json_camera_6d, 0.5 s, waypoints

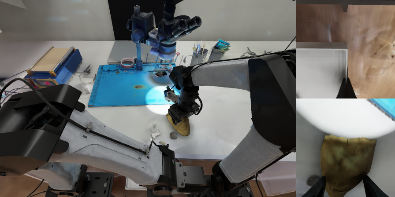R 142 88 605, 1 66 75, 85 -41 34, 63. L 30 308 473, 0 66 75, -3 75 -66, 1. Camera 549, -1 -66 -75
{"right": {"position": [0.142, 0.088, 0.605], "rotation": [-0.529, -0.633, 0.566, 0.849, -0.406, 0.339], "gripper": 0.063}, "left": {"position": [0.030, 0.308, 0.473], "rotation": [1.000, 0.017, -0.019, -0.025, 0.752, -0.659], "gripper": 0.001}}

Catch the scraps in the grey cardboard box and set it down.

{"right": {"position": [0.142, 0.091, 0.603], "rotation": [-0.528, -0.629, 0.570, 0.849, -0.405, 0.339], "gripper": 0.062}, "left": {"position": [0.030, 0.308, 0.473], "rotation": [1.000, 0.017, -0.019, -0.025, 0.751, -0.659], "gripper": 0.001}}
